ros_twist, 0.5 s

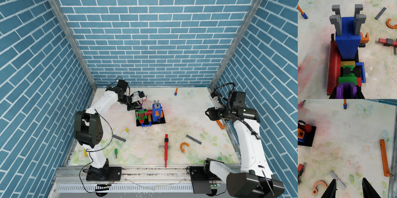R 275 -320 260, 59 14 -79, 24 -97 0, 37. L 371 97 191, 9 -71 -70, -99 -13 0, 24. Camera -123 35 861, 64 0 -77, 0 -100 -1

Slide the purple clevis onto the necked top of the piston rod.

right_twist: {linear: {x: 0.000, y: 0.000, z: 0.000}, angular: {x: 0.00, y: 0.00, z: 0.00}}
right_gripper: {position: 0.037}
left_twist: {linear: {x: 0.001, y: 0.001, z: -0.001}, angular: {x: -0.01, y: -0.01, z: -0.01}}
left_gripper: {position: 0.047}
